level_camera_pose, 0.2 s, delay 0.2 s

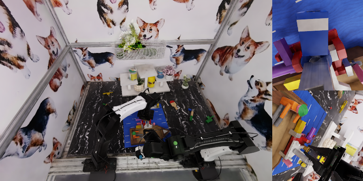R 52 667 262, -40 58 71, -51 -79 35, 33. L 55 753 395, 3 100 2, 97 -3 -23, 20. Camera 863, -1 75 66, 100 2 0
R513667315460558571449421535033 L514688349503600502597497477020

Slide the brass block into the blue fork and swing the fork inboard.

R513667315460557572449421535034 L515688349501600505600499494000
